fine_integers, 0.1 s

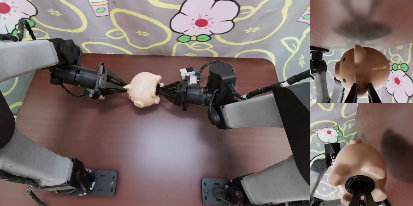R 287 6 93, 20 95 -23, -28 -17 -95, 8. L 289 129 104, 4 -87 -50, 100 6 -1, 19. Camera 52 -3 560, 38 5 -92, 7 -100 -3
28733,555,9265,-17583,3980,211,810,28925,12871,10368,15231,16252,-8987,1888

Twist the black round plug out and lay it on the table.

28870,603,9508,-17546,3879,181,824,28819,12687,10455,15257,16207,-9066,0
